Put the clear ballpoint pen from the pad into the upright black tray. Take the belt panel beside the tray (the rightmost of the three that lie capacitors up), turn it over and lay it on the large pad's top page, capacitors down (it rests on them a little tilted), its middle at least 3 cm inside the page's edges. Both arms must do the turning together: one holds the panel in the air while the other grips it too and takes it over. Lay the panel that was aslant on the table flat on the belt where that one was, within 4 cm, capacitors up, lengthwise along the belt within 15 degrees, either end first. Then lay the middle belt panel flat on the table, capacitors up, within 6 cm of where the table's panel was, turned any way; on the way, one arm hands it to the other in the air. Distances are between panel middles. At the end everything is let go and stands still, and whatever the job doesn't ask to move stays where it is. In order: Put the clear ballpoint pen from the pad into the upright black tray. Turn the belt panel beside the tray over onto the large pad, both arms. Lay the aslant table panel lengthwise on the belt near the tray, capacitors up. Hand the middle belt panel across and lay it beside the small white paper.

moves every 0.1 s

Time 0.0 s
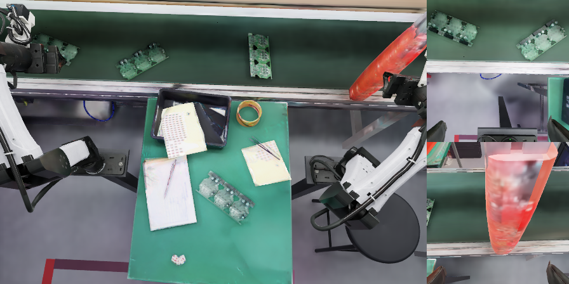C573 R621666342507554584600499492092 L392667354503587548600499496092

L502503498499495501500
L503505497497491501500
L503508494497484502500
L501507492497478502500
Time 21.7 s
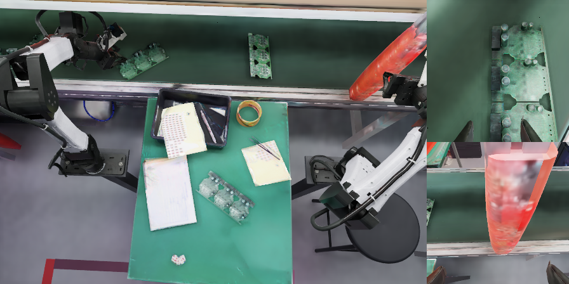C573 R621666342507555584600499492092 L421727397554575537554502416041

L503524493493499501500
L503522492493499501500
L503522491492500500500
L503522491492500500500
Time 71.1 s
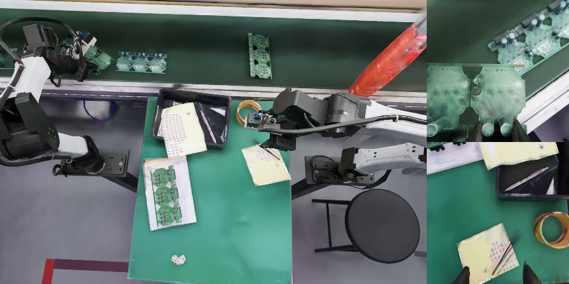C573 R533696310449586505511500599047 L402717381534581548578504438026

R479491510500497502500 L533490478502507502490
R478491511500497503500 L533490477501507502490
R478492512500498503500 L533490477501507501490
R479493511499498502500 L533489477501507501490
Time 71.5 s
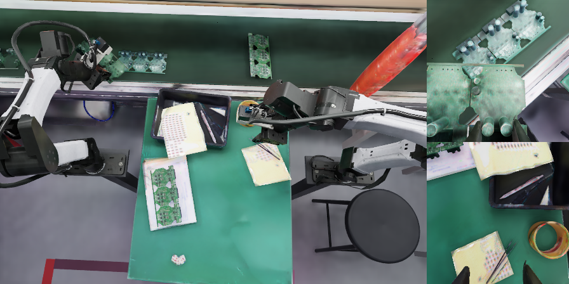C573 R528695314449586505511500599047 L414716373538581544571505429026

R479493511499498502500 L532488478501507501490
R479492512499497502500 L531487478501507501490
R479493512500497503500 L531484479501507501490
R478493512500497503500 L531482480501508500490
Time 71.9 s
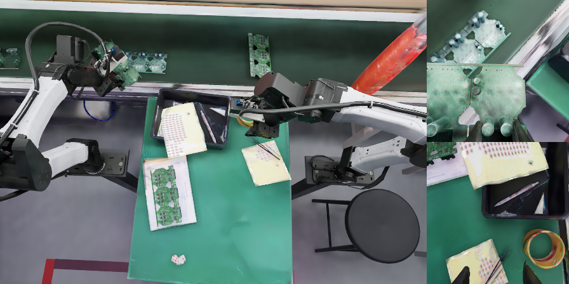C573 R523695319449586505510501599047 L427713365543582538561504421026

R479494512499497502500 L530478483503508499490
R479493512499497502500 L530472486504507499490
R484493508499498503500 L520472494505504499490
R484494508500498503500 L521473493505504498490
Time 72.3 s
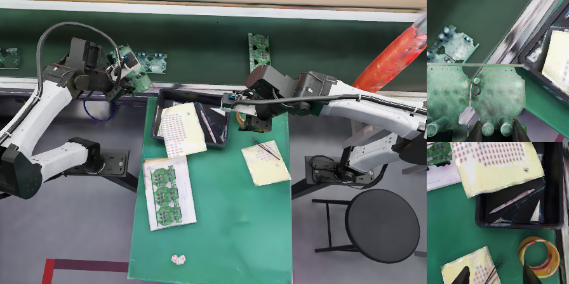C573 R519696322449586504510501599047 L437710358548582532552503415026

R482494510500498503500 L524477487504506499490
R479495513499498502500 L531479480503509498490
R479496514499497502500 L531479480503509498490
R479495514499497503500 L530480479503508497490
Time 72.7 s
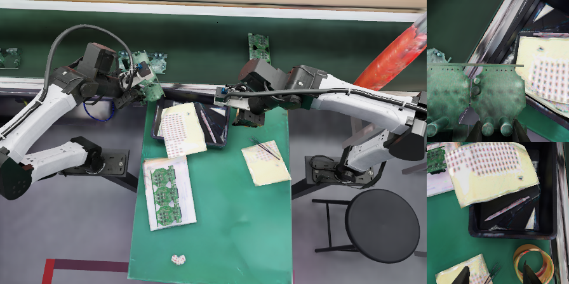C573 R514696327449586504510501599047 L447708350552582523539501408026

R480495513499497503500 L530481478503508497490
R485495508499497503500 L519481488504504497490
R484496508499497502500 L518483487504503497490
R482495510499497503500 L521484484504505497490
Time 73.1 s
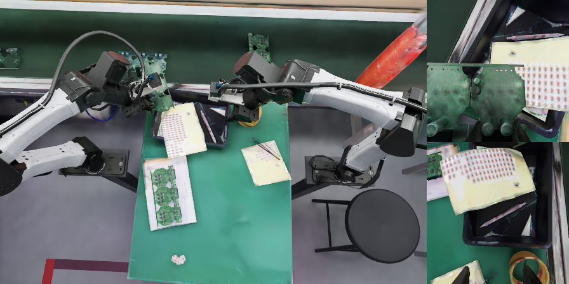C573 R511696329448586503509502600047 L454708343554582517531499405026

R485496509499498502500 L517484488504504496490
R486498509499498502500 L516487486504503496490
R483497510499497502500 L519489481504505496490
R480497512499497502500 L522492472503507496490
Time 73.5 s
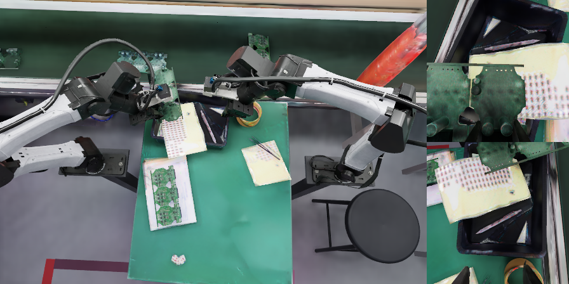C573 R507696333448585503509502600047 L461707335557581512521500402026

R480499513499497502500 L520497470501507497490
R481500511499497502500 L520499471501506498490
R481500510499496502500 L523498473501505498490
R480500507499496501500 L526493477501503497490
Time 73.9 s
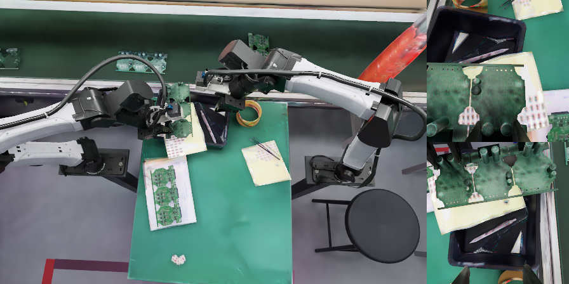C573 R501697337447585502507502600047 L470707321561579503506499400026

R481501505500495501500 L525490482501501497490
R484501503500496501500 L521485489502499496490
R485501501500496500500 L521484493502499496490
R484500499500495501500 L521483495503499496490
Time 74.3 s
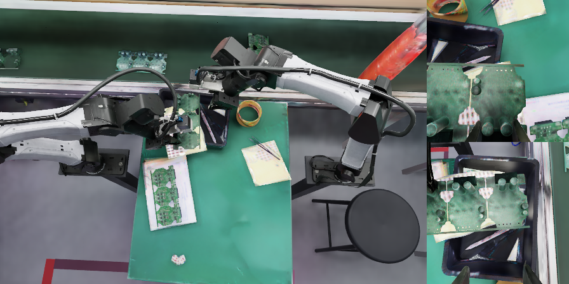C573 R498697339447585502506502600047 L475708314561579499502498400026

R485501499500495500500 L519485496502499497490
R487501498500496500500 L516486497502498497490
R489500497499496500500 L513484501503497496490
R490499496500496501500 L512485501503498496490
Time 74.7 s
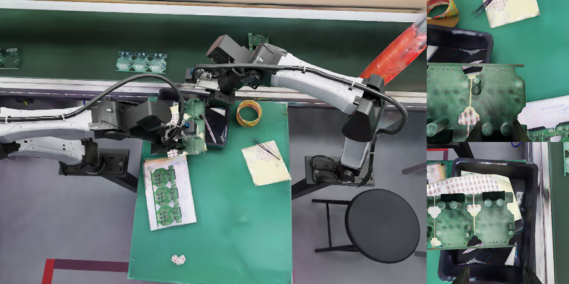C573 R495698341447585501505501600047 L479709310559580498500497400026

R490498495500496501500 L512485502503498496490
R490498495500496501500 L513486501503498496490
R489497495500496501500 L513486501503498496490
R489498494500495501500 L513485501503498497490
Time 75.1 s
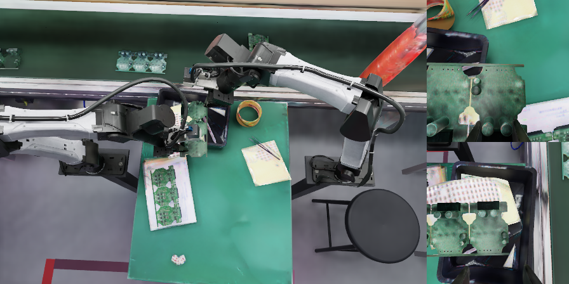C573 R494697341447585502504500600047 L481709308559581497499497400026

R490499493500496501500 L512484503502498496490
R492500493499496501500 L510484505502497496490
R493500494499496501500 L508484506503497496490
R493500494499497501500 L508484506503498496490
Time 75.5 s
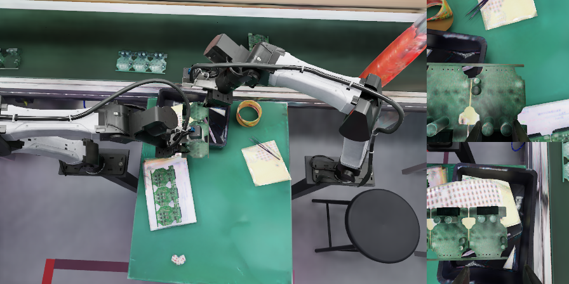C573 R493697341446584501503500600047 L482709308558581497500497400026

R493500494499497501500 L507484506503498496490
R493500494499497500500 L507484506503498495490
R494500495499497500500 L505488505502498496490
R497500496 L502492503
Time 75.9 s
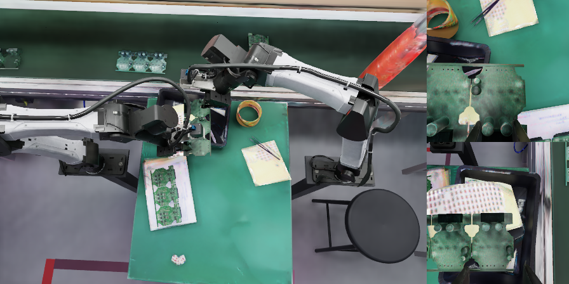C573 R492697340446584500501501600047 L484707309560580500501499400026

R499500498 L501494502
L501495501
L500496500
L500496500
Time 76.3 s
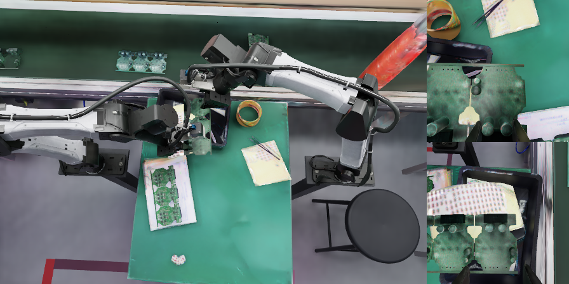C573 R492696339446584499500501600047 L484706309561579500502499400026

L500496500
L500498500
hold
hold
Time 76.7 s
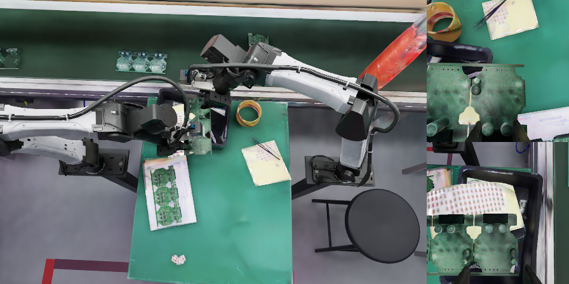C573 R492697339446584499500501600047 L484705309562579500502499400026

hold
R491504499502500501500
R483507498503499502500
R479512499503499501500
R482512501503500501500
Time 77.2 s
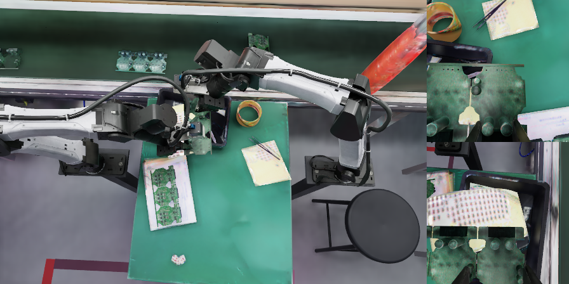C573 R487700338445584498497500600047 L484705309562579500502499400026

R486509504503501501500
R491507505503502501500
R494507505503502500500
R496508505502502500500
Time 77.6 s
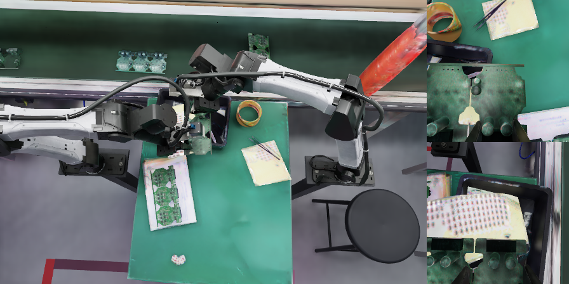C573 R484702338445583499496499600047 L484705309562579500502499400026

R497510504
R498511504501502499500
R501512503501502498500
R500511503501502498500
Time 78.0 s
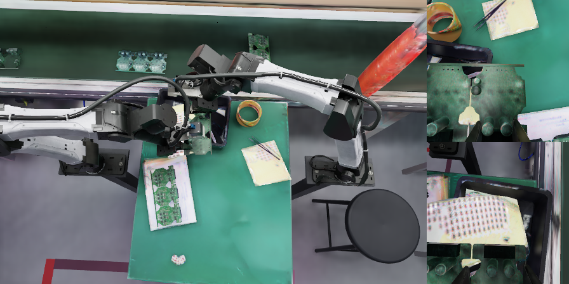C573 R482703338444583499496498600047 L484705309562579500502499400026

R498509504501503499500
R499508504
R500507504
R501506504
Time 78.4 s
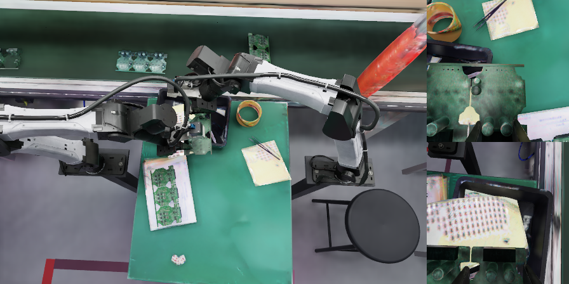C573 R482704338444583499496498600047 L484705309562579500502499400026

R501506504
R501506504
R502506502
R503507501
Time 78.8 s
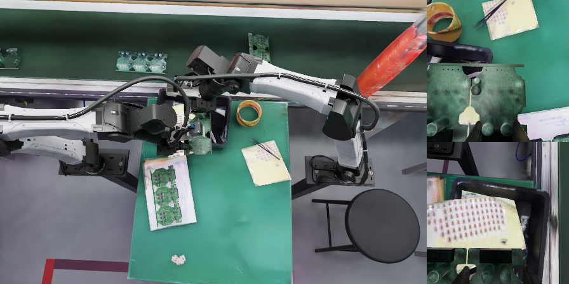C573 R482704339444583501497497600047 L484705309562579500502499400026

R502505501
R501503500
hold
hold
R500500500500499500492
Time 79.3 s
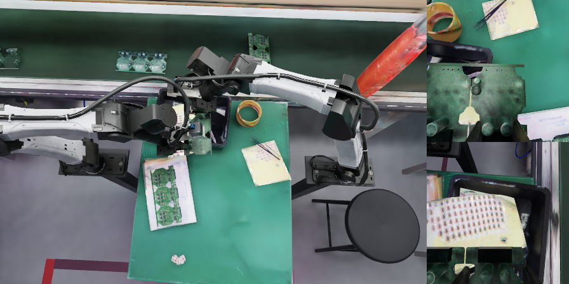C573 R482705339445583501499497600046 L484705309562579500502499400026

R500500500500499500492
R500500500500499500485
R500500500500499500485
R500500500500499501485
